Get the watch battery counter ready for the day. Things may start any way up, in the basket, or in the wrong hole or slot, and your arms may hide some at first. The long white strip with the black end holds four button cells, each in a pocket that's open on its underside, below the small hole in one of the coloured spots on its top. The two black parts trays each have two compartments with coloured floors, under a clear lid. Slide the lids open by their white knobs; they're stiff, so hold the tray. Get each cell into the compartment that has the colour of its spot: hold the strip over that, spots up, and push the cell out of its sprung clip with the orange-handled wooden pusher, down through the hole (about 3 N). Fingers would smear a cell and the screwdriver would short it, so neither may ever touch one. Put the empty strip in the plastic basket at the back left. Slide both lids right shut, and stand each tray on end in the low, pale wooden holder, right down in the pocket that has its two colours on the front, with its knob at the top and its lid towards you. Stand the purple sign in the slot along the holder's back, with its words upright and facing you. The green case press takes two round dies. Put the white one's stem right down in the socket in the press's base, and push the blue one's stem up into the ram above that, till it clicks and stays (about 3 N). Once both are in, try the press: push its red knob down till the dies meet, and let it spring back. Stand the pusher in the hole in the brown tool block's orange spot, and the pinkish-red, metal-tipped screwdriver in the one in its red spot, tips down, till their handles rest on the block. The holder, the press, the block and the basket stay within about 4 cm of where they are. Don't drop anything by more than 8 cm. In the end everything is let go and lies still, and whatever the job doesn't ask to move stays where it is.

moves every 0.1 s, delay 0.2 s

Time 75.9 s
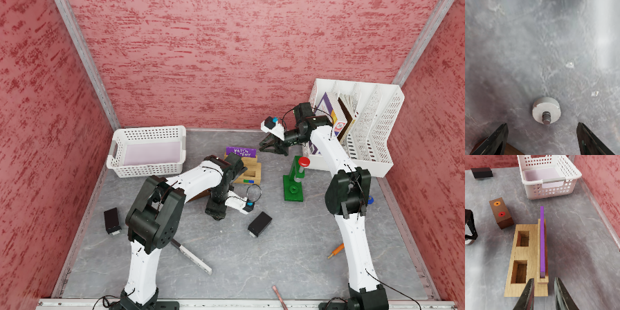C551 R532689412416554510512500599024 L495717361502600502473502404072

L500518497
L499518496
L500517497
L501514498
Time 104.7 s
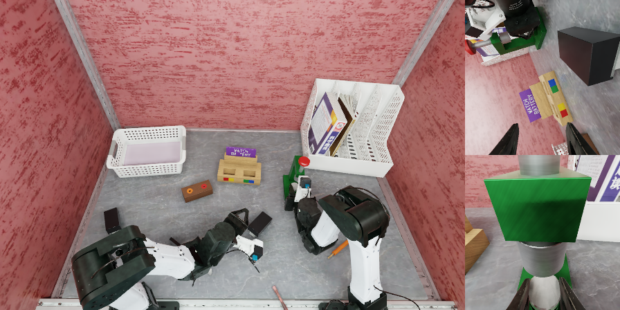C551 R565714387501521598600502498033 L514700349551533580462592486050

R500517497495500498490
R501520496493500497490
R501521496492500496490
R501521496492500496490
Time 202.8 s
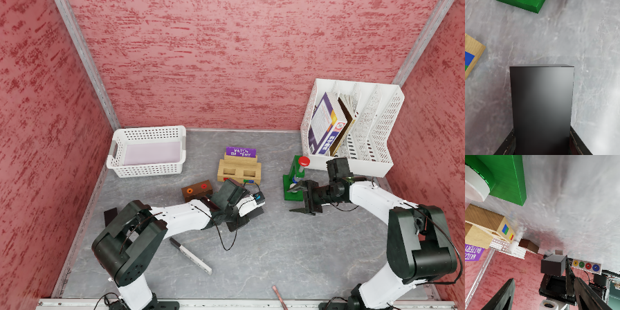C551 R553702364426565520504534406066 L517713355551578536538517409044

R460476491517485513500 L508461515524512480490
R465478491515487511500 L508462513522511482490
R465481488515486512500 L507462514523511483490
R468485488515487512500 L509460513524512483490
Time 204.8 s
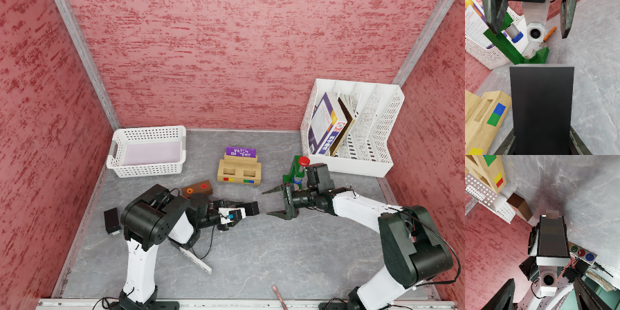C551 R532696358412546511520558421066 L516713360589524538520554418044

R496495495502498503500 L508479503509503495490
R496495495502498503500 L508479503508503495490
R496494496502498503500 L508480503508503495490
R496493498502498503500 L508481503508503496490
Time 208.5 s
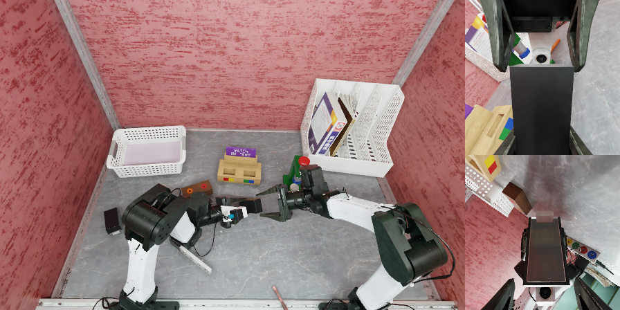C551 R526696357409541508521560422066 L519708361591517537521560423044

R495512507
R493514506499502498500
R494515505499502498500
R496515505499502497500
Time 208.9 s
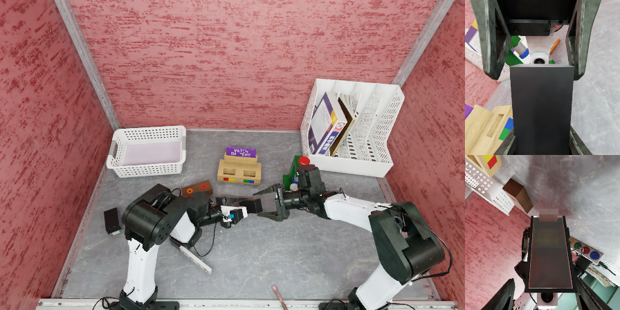C551 R524696357409540507520561423066 L519708361591516537521560423044

R499514505499502497500
R500513505498502497500
R501513505498502497500
R501513505498502497500
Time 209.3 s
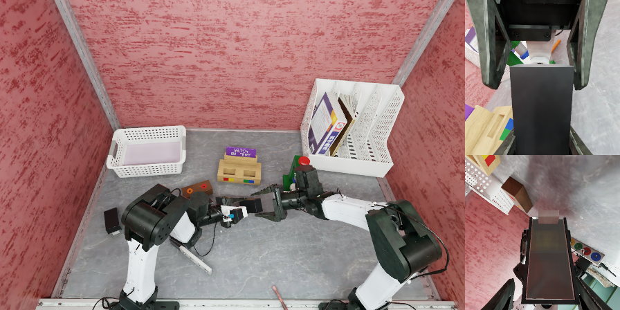C551 R522696357409540507521561423066 L519707361591516537521560423044

R501512505498502497500
R501512505498502497500
R501512505498502497500
R501512505499502497500
R501512505498502497500
R501510505499502498500
R501507504
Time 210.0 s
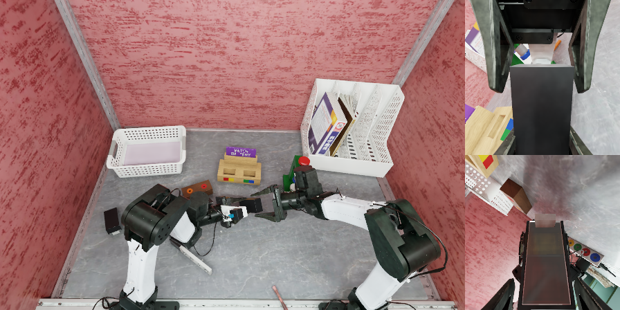C551 R522697357409541507521560423066 L519707361591516537521560423044

R501506504
R501507504
R501507504
R501507504
R501507504
R501507504
R501507504
R501506503
R500503503
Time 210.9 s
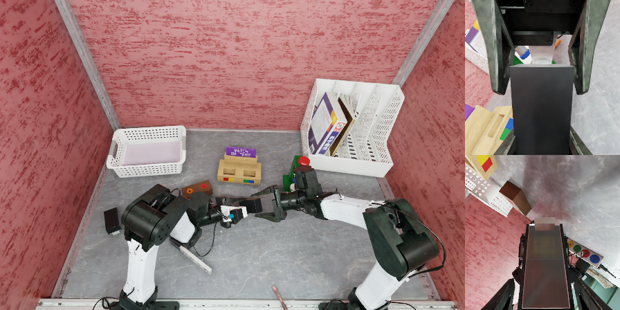C551 R522698357409541507521560422066 L519707361591516537521560423044

hold
hold
hold
R500500501500500500460
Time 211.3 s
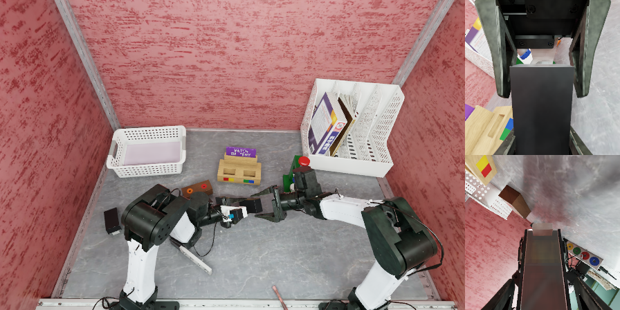C551 R522699358410542508520559422066 L519707361591516537521560423044

R500500501500500500460
R500499501500500500460
R500500500500500500460
R500499500500500500460
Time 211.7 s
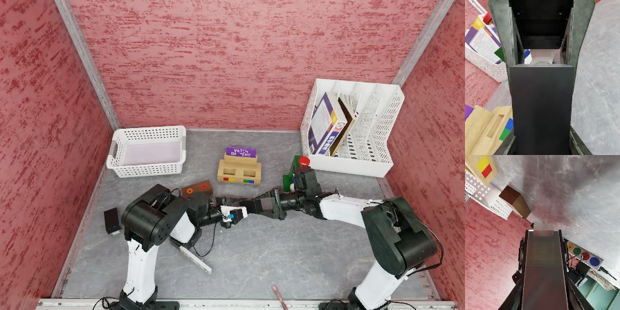C551 R522700358410542508520559422044 L519707361592516537521560423044

R500500500500500500460
hold
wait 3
L501500501501500500518
L500500501501500500518
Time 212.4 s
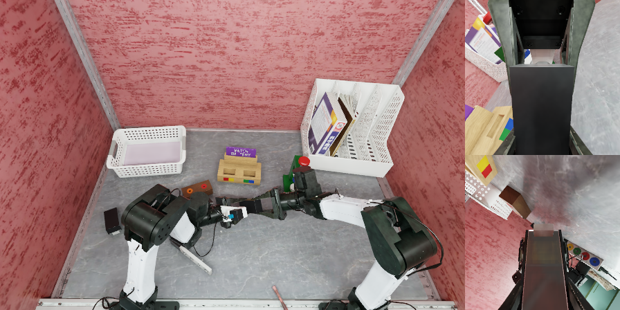C551 R522700358410542508520559422044 L519707361591516537521560423044

L500500501501500500516
hold
L500503500
L500504500
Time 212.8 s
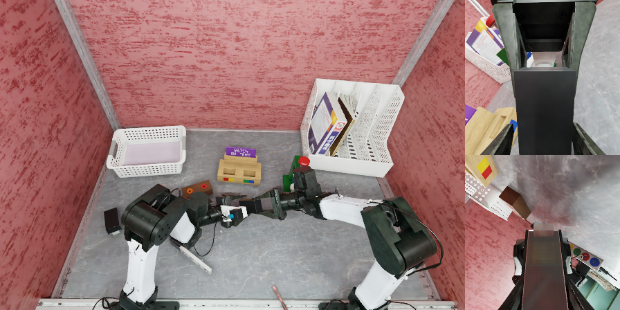C551 R522700358410542508520559422044 L519707361592515537521561423060

L500504500
L500504500
R513497493504498499490 L488505491
R525495487508495499490 L476507483
R524494485508495499490 L477506483
R518493485514491499490 L480497491497502501500
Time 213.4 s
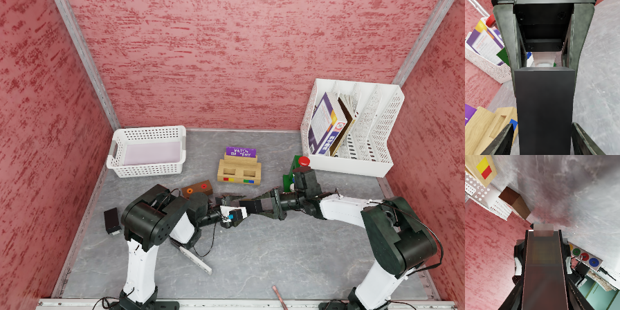C551 R524700358410543508521559422044 L517707360591516537521560423060

R509496483520487499490 L484489497495503500500
R508501480523484498490 L490487493490509501500
R509503477525483498490 L496494487483514503500
R510501479527483498490 L499504478476517506500
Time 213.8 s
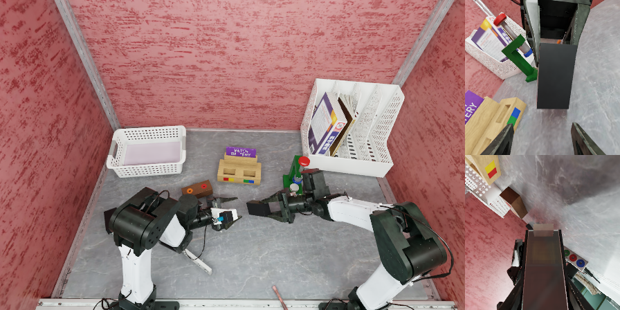C551 R529701355411545509527567431044 L510704358591515538522559423060

R512500481529483499490 L497507474472517507500
R513499484529483499490 L494511470468514508500
R514499485529483500490 L494514469466511509500
R513498487529483500490 L500513469466510511500
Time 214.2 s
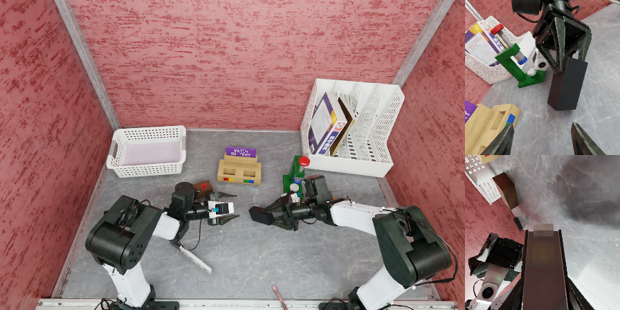C551 R532704350412547506539579452044 L509698355595522524511548413060

R513498487529483501490 L505511470467508513500
R511497488529482501490 L512508475470508517483
R509497489529482501490 L517507477473508521483
R507496490529482501490 L518506484478506522491
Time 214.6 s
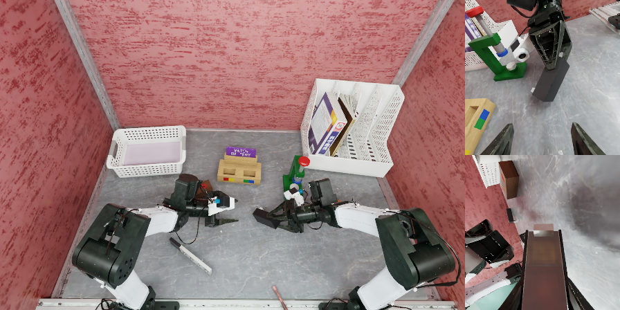C551 R536706348412548506546586479044 L510698350593535510501525403057

R506497490528482501490 L516508488481504522500
R507498490528482501490 L509517489483502518500
R507498489527482501490 L504520491486501513500
R507499489527482501490 L500521491489500509500
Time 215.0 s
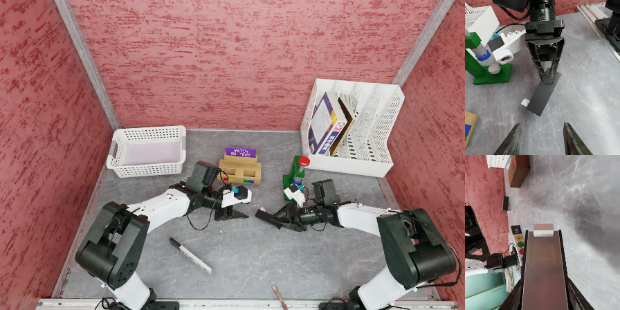C551 R539707347413548506549587510044 L518692348587548498492512401044

R507500489527482501490 L501518493492500506500
R508501489526483501490 L503515495494500504500
R508502488526483501490 L503514496495501504500
R509503487525483500490 L504514496496501503500
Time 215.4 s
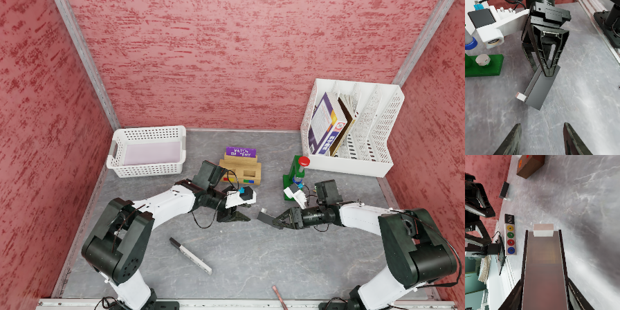C551 R541708346413549506547579539044 L519696347584554495491505401044

R509503487525483500490 L504513497496501503500
R508503488525484500490 L505512497496501502500
R508503488525484500490 L505513497496500502500
R507503489525484500490 L505513497496500502500
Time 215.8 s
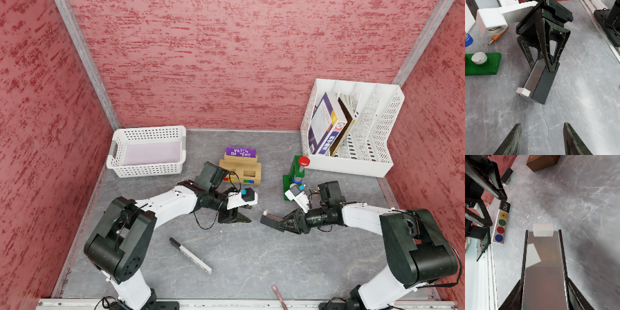C551 R544709345414550507542564564044 L520697347583555495491504401044

R507502492525484500490 L505514497496500502500
R505502494526485500490 L504515496496501502500
R503502495525485499490 L503517496496501503500
R499503496525485499490 L503517495496501503500
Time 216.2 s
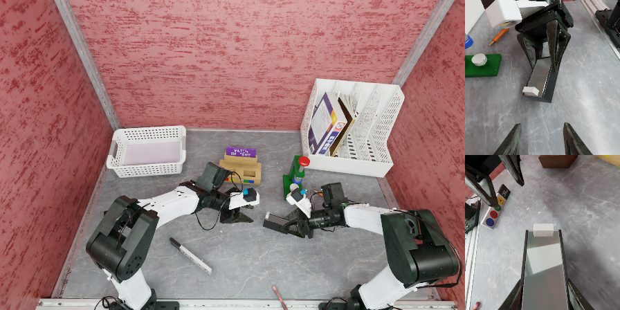C551 R547710344414551508533544584044 L521698347584555495491505401044

R496502499525485498490 L503517494495501503500
R492502501525486498490 L504517494495500502500
R489502503525486497490 L503517494495500502500
R491511501519489498490 L503517494495500503500
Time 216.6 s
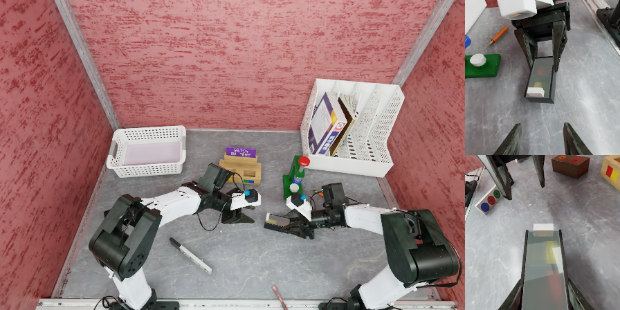C551 R547711345414550510522520595044 L522699347583555495491505401044

R495519499512493499490 L502517495496501503500
R498524497507496499490 L502516495496501503500
R499518495504497500490 L501515495496501503500
R498512495503497500490 L501515495496501503500
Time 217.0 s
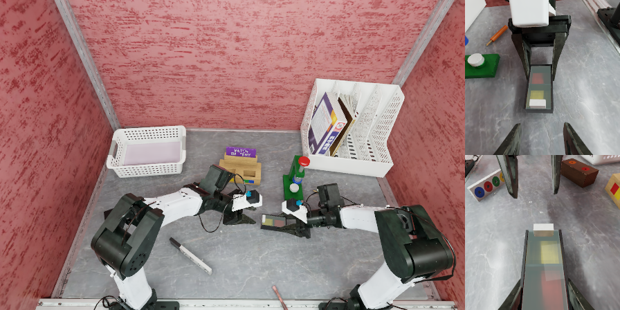C551 R544714347415551510514503599044 L524700347584555495491505401044

R499509494503498501490 L501515494495501503500
R500510492 L501515494495501503500
R500511489 L501515494495500502500
R500508492 L501514495496500502500
